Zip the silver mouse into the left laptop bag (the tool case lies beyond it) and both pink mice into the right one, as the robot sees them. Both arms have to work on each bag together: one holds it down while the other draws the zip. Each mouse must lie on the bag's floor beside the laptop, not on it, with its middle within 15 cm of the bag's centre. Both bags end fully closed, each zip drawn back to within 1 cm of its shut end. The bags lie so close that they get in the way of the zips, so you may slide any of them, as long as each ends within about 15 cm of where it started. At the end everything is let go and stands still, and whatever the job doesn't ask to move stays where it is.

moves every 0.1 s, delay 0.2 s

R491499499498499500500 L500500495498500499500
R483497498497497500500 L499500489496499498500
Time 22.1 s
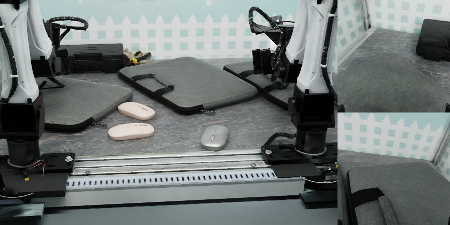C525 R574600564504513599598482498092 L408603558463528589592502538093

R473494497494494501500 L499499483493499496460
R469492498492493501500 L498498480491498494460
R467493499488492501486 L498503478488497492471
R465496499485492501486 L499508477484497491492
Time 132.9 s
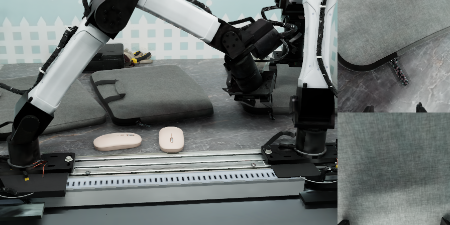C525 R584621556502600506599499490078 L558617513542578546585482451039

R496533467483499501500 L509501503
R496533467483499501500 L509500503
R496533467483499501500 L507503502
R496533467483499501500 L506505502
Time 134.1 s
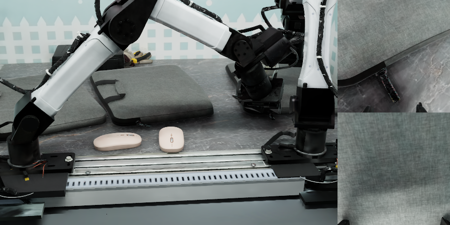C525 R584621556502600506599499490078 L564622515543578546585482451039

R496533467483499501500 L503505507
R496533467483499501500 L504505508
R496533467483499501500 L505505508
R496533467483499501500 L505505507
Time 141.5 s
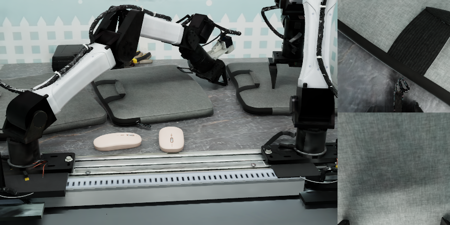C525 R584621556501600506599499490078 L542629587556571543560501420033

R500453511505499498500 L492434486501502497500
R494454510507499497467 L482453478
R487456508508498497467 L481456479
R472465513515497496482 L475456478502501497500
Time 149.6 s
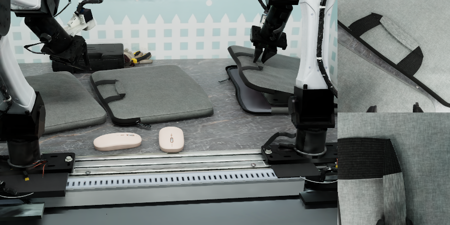C525 R566607576480589541597523497015 L444597530537576553582500442033

R507451496504497519490
R506454496504497517490
R501464497504497512490
R498473498504497507490
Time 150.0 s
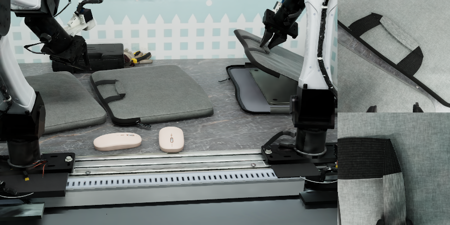C525 R570596576464584541591542496015 L444597530537576553582500442033

R496480499504497503526
R496482500505497502527
R496482500505497502521
R497485499504497502500
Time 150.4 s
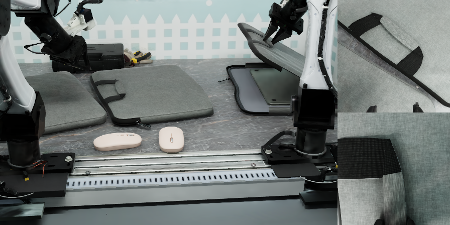C525 R571592576458581542588548495029 L444597530537576553582500442033

R497485499504497502500
R497485499504498502500
R499491497502498501500
R500497495499499500500
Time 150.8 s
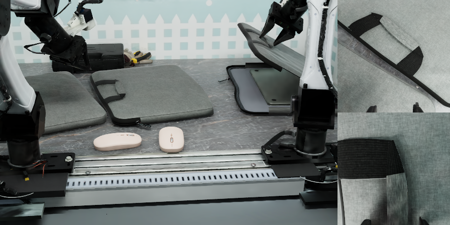C525 R571592576458581542588548496040 L444597530537576553582500442033

R503486493
R505475491
R506467492
R506464491
R500462482
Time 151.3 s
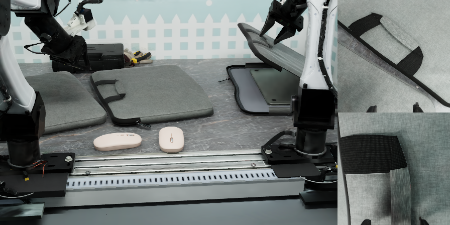C525 R571589575458581540587548495040 L444597530537576553582500442033

R492459474
R477455454497496500500
R466448438494495500500
R454454424490492497538
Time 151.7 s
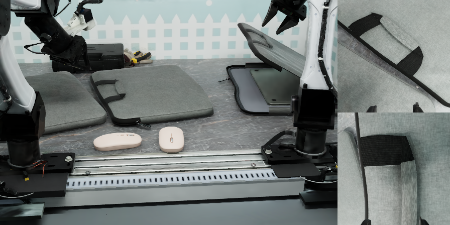C525 R571581572458582539588548494040 L444597530537576553582500442033

R451465417487492494538
R452484413485494488522
R456496412484496483500
R460507413488500478500
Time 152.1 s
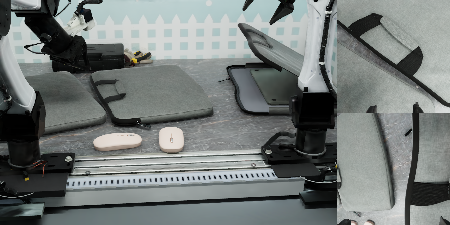C525 R556569553457586529590544501077 L444597530537576553582500442033

R466513417493504475500
R471518424500508474500
R475519432507512474500
R476522440514515477500
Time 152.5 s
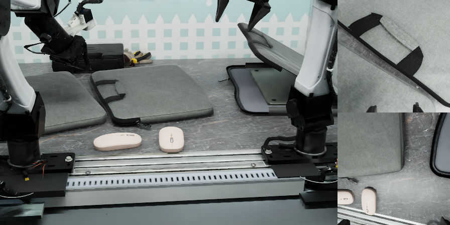C525 R536570526473595515596526510078 L444597530537576553582500442033

R477524445520517480500
R476528450524518485500
R473531456527517490500
R471537460527516496500
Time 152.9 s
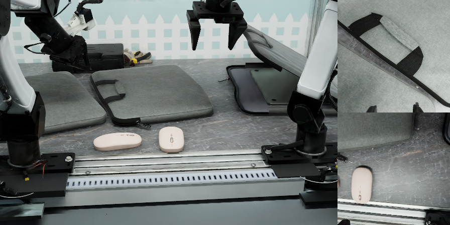C525 R521578500495597525599502515078 L444597530537576553582500442033

R468540463527513502500
R467545468523511507500
R465550472519509510500
R473548484514508510500
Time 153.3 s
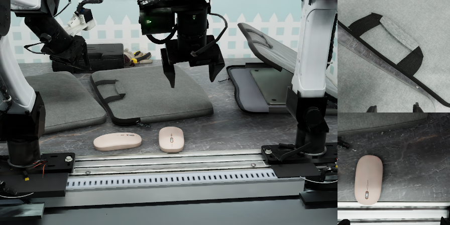C525 R509593481504589545599490510078 L444597530537576553582500442033

R479544494510506508500
R489524503507505507500
R495508506505503505500
R500497508504502503500
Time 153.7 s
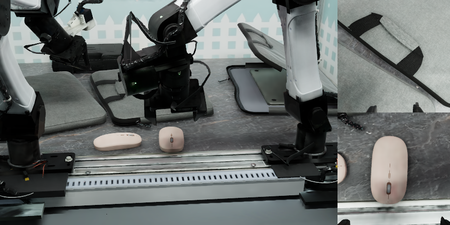C525 R500610473502584554600494505078 L444597530537576553582500442033

R504495508505501500500
R506495509505501499500
R507495509505500498500
R507495509505500498500
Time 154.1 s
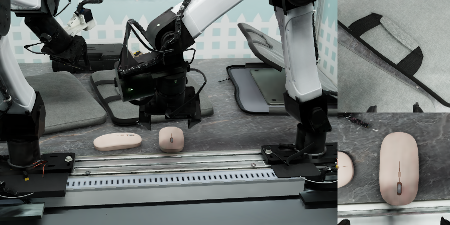C525 R498612473499584554600499503078 L444597530537576553582500442033

R508495509505500498500
R508495509505500498500
R508495509505500498500
R509495509505500497500
R509495509505500497500
R509495509505500497500
R509495509505500497500
R509495509505500497500
R509495509505500497500
R509496508504500497500
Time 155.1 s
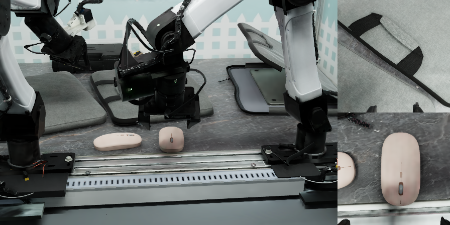C525 R497612473499584555600500503078 L444597530537576553582500442033

R508496506503500498500
R505496504
R503496503
R503496502
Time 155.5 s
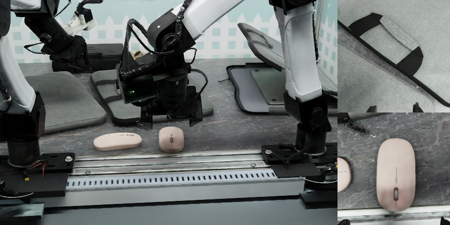C525 R499612474500582557600498503078 L444597530537576553582500442033

R503496502
R503496502
R502496502
R502496502
R501506509
R500516515500502500500
R497525520
R492528522
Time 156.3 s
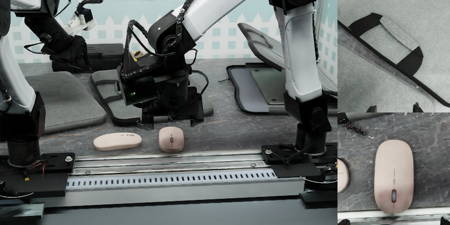C525 R500613475501581558600497503078 L444597530537576553582500442033

R491529520
R491528516
R491524515
R491523515500498502500
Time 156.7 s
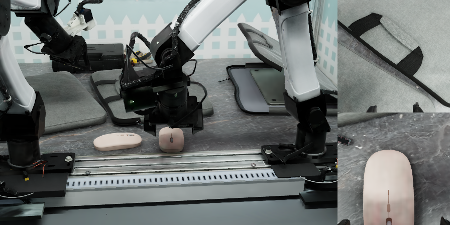C525 R500621482504581558600496499078 L444597530537576553582500442033

R492516510
R493510506
R493504502500498501460
R495502501500498501460
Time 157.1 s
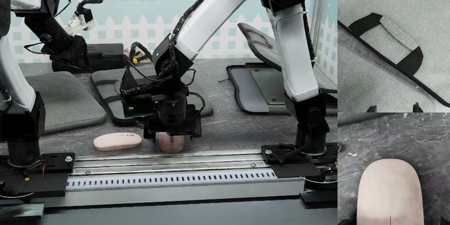C525 R500627486503582558600497499078 L444597530537576553582500442033

R497502501500498500460
R498502501500499500460
R498502501500499500460
R498502501500499500460
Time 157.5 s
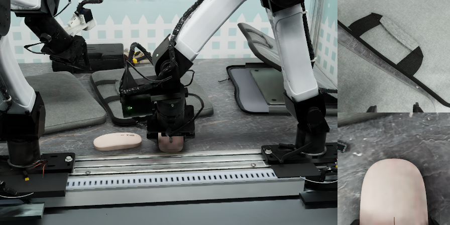C525 R499627486502582558600498500057 L444597530537576553582500442033

R498488501
R498473501
R502462509
R504452517500499501490
R515453541501500499490
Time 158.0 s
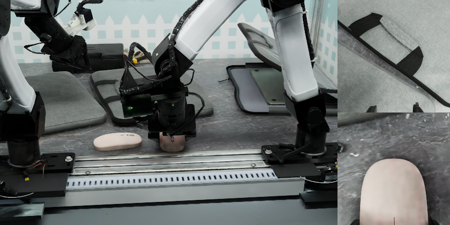C525 R500626487503581558600496500057 L444597530537576553582500442033

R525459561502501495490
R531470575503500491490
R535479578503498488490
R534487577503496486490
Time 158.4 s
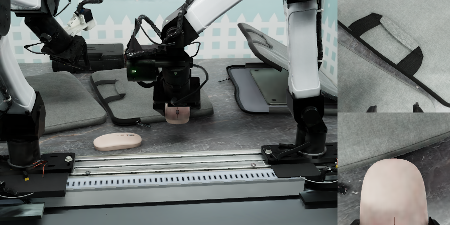C525 R504614500506582558600496495057 L444597530537576553582500442033

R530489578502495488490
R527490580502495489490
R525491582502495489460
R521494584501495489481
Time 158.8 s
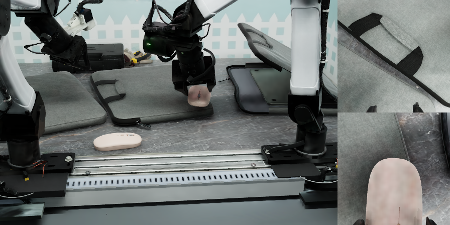C525 R519611525521580557598482489036 L444597530537576553582500442033

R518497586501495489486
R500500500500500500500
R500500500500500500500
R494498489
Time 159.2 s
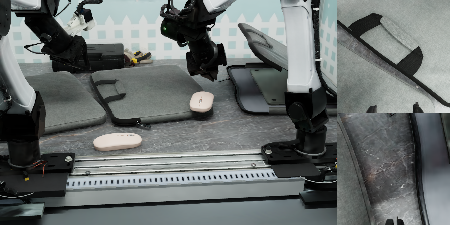C525 R532612551534577554594469485000 L444597530537576553582500442033

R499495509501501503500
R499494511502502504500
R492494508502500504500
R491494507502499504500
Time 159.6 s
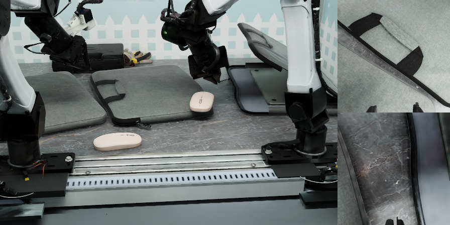C525 R532613546536577552593466486000 L444597530537576553582500442033

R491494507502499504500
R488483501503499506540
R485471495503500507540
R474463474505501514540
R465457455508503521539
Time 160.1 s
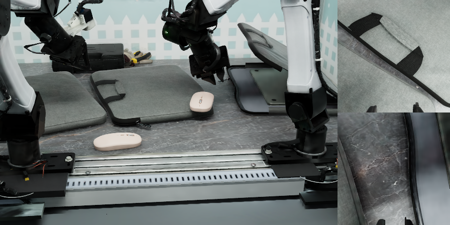C525 R532612545536577552593466486027 L444597530537576553582500442033

R462465439507504526532
R465478431504507528513
R476499441500509523500
R482512452498509518500
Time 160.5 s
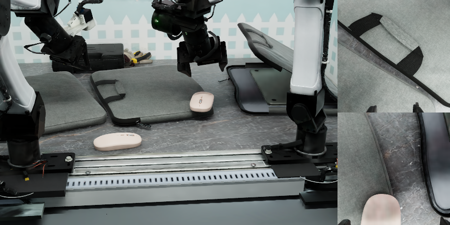C525 R521601531521578559598483487078 L444597530537576553582500442033

R490511473497508512500
R494505486498507509500
R496501495498505507500
R497500497498503505500
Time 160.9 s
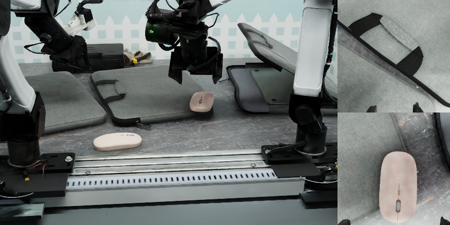C525 R516603517513579559598497482078 L444597530537576553582500442033

R496500497498501504500
R496500497498500504500
R496500497498500503500
R496500497498500503500
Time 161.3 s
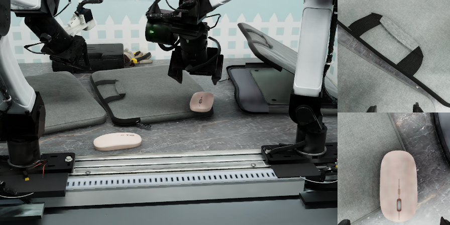C525 R516603517514580559598499479078 L444597530537576553582500442033

R496500497498500503500
R496500497498500503500
R496500497498500503500
R496500497498499503500
R497500497498499503500
R497500498498499503500
R497500498499499503500
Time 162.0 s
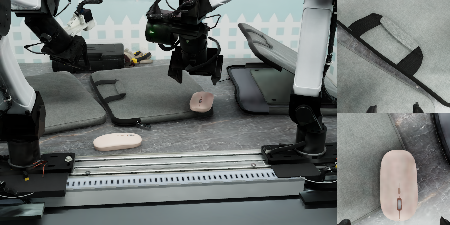C525 R516603517513580559598499479078 L444597530537576553582500442033

R496499498
R496499498499499503500
R496498498499499503500
R496498498499499503500
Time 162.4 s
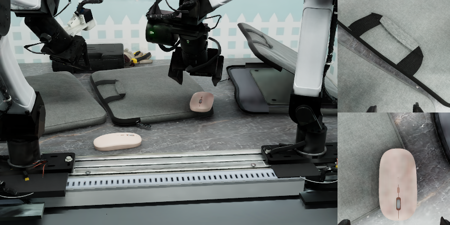C525 R516603517514580558598499479078 L444597530537576553582500442033

R496498499499499503500
R496498499499499503500
R496498499499499503500
R496498499499499503500
R496498498499499503500
R496498499499500503500
R497498499
R497498499
R497498500
R497508506
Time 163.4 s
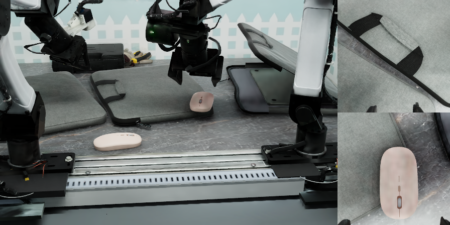C525 R516603517513581557598500479078 L444597530537576553582500442033

R497518512
R498527517
R497532520
R495532519
R494529518
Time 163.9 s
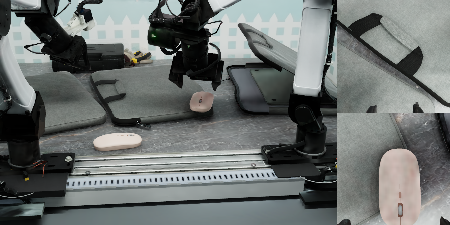C525 R517608519512581557598501478078 L444597530537576553582500442033

R495525518500497502500
R495524518501498502500
R495517513
R494511508
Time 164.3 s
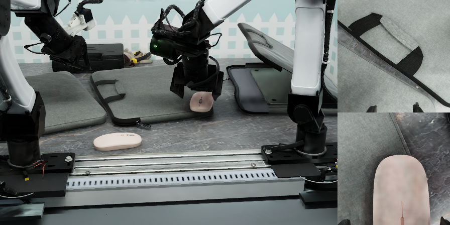C525 R518616524513581557597500478078 L444597530537576553582500442033

R494505504500498501460
R496504503500498500460
R497504502499499500460
R498505502499499500460
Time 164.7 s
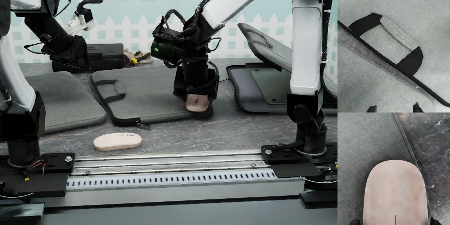C525 R517619526512581558598501479059 L444597530537576553582500442033

R498505502499499500460
R498504502499499500460
R498490502
R498476502
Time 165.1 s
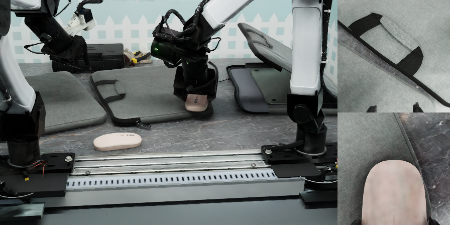C525 R517619526511581558598501480057 L444597530537576553582500442033

R501466512500500499490
R504459523501499499490
R515466547501498493490
R523477564501495487490
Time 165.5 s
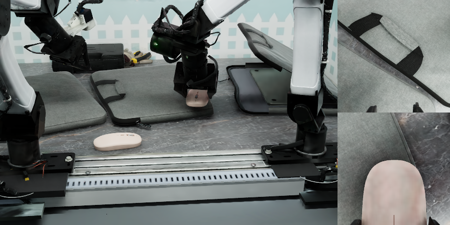C525 R517614528513581557598499479057 L444597530537576553582500442033

R528489576499493482490
R527501580498491479490
R524507582497490478490
R524507584497490479490
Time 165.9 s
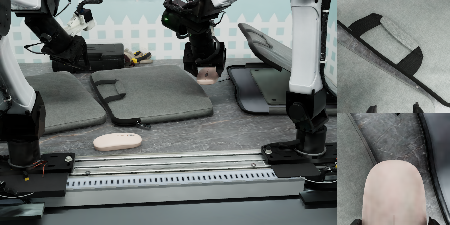C525 R526608547522580555597489477057 L444597530537576553582500442033

R525507585498490480490
R529508585498491482490
R527508572500493486490
R523509560501494490490
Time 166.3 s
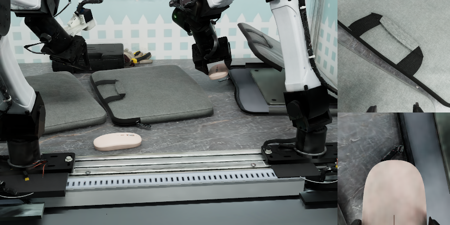C525 R536613571535579551594469484057 L444597530537576553582500442033

R512503537502495494490
R503498524503496496490
R497495515504497498490
R495494513504498499490
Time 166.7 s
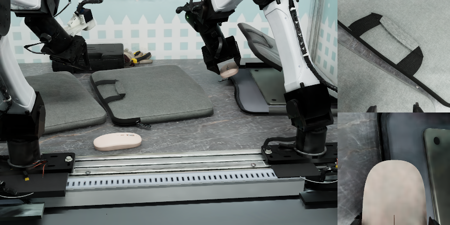C525 R545617586540577549591459489057 L444597530537576553582500442033

R495495513504499499490
R496495512504500500490
R496496512504500500490
R497498510504500499490
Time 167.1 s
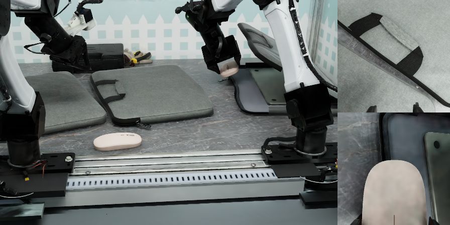C525 R545616587540577550591459490057 L444597530537576553582500442033

R497498510503500499490
R497498510503500499490
R497498510503500499490
R497498510503500499490
R497499510503500499490
R498499508503500499490
R498499505
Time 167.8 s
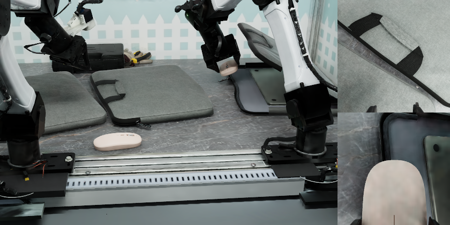C525 R545616588540576551591459490057 L444597530537576553582500442033

R498498504
R498498504
R498498504
R498498504
